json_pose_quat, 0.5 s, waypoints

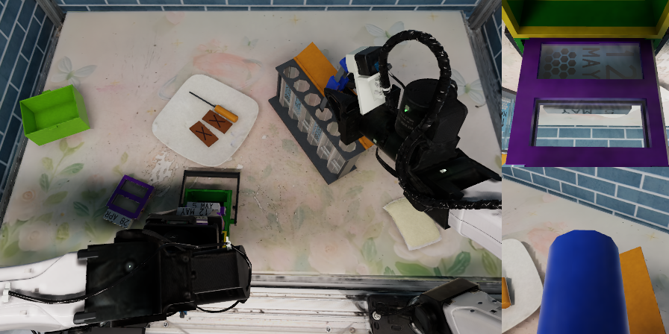R 360 -130 217, 81 50 -32, 53 -85 2, 25. L 143 109 165, 66 -2 -75, 2 100 -2, 60. Camera 14 -2 709, 38 3 -93, 3 -100 -3
{"right": {"position": [0.360, -0.130, 0.217], "rotation": [0.154, -0.780, -0.228, -0.563], "gripper": 0.025}, "left": {"position": [0.143, 0.109, 0.165], "rotation": [0.355, 0.004, 0.935, -0.010], "gripper": 0.060}}

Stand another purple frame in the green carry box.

{"right": {"rotation": [0.154, -0.779, -0.228, -0.563]}, "left": {"position": [0.143, 0.105, 0.152], "rotation": [0.355, 0.007, 0.935, -0.017], "gripper": 0.019}}
